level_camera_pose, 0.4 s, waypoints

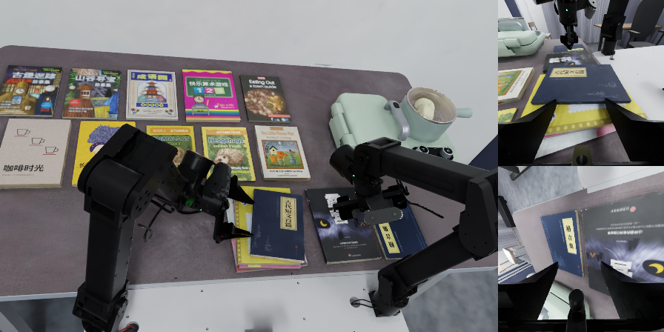R 450 770 520, 49 87 7, -87 49 -3, 77. L 142 793 488, 91 41 -5, -6 1 -100, 87. Camera 839, 14 77 62, 98 -18 0
R613692380549587507413549497077 L536698372591541495494501400087

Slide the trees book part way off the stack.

R592693377470595509405469501064 L541700371590543496496499400088
